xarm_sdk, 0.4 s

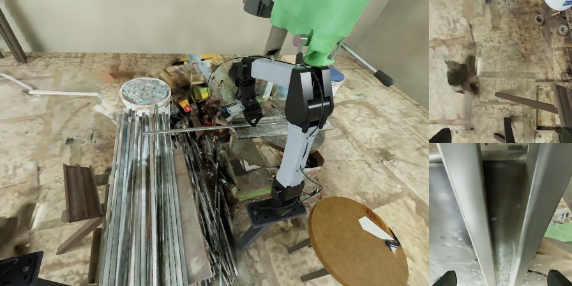R 353 -416 42, 2 -36 -93, 100 -3 3, 74. L 276 449 233, 45 0 -89, 1 -100 1, 92. Camera -181 -31 569, 60 -28 -75, -27 -95 14
right.set_servo_cartesian([353.2, -415.9, 41.5, 178.0, 21.3, 87.5])
right.set_gripper_position(679)
left.set_servo_cartesian([276.3, 448.7, 232.9, 179.3, -26.8, 0.9])
left.set_gripper_position(850)

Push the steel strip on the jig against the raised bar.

right.set_servo_cartesian([349.5, -416.9, 28.9, 180.1, 22.3, 88.3])
right.set_gripper_position(689)
left.set_servo_cartesian([276.4, 448.6, 232.9, 179.3, -26.8, 0.9])
